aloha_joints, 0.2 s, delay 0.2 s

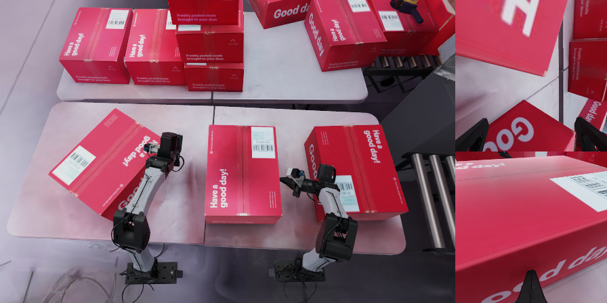R joints -15 99 57 -28 -68 -68, 361 -243 143, 36 86 -35, 92 -39 -1, 0. L joints -13 108 89 -29 -7 -90, 507 213 184, 68 -3 -73, 72 -17 67, 94. Camera -17 0 1248, 42 -1 -91, -1 -100 1
[-0.229, 1.881, 1.559, -0.511, -0.120, -1.576, 0.99, -0.265, 1.735, 0.993, -0.487, -1.185, -1.193, 0.00]

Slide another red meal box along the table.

[-0.164, 1.992, 1.719, -0.390, 0.152, -1.524, 1.00, -0.202, 1.708, 0.994, -0.490, -1.225, -1.174, 0.00]
